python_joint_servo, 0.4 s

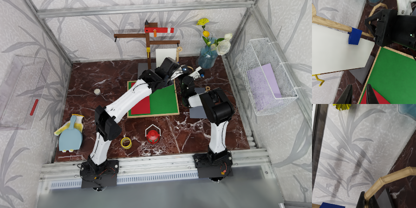R joints 18 117 53 62 22 69, 523 -198 161, 100 -6 -2, -4 -37 -93, 8. L joints -50 122 126 -50 -23 36, 413 -83 257, 71 -24 -67, -71 -33 -63, 21. Camera -135 4 987, 45 -2 -89, -7 -100 -1
right.servo_j([0.322, 2.035, 0.920, 1.087, 0.377, 1.196])
right.gripper.move(0.008)
left.servo_j([-0.870, 2.136, 2.204, -0.870, -0.394, 0.620])
left.gripper.move(0.021)

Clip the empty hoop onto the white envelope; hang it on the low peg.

right.servo_j([0.311, 2.074, 0.965, 1.075, 0.361, 1.197])
right.gripper.move(0.000)
left.servo_j([-0.870, 2.132, 2.205, -0.871, -0.393, 0.620])
left.gripper.move(0.020)
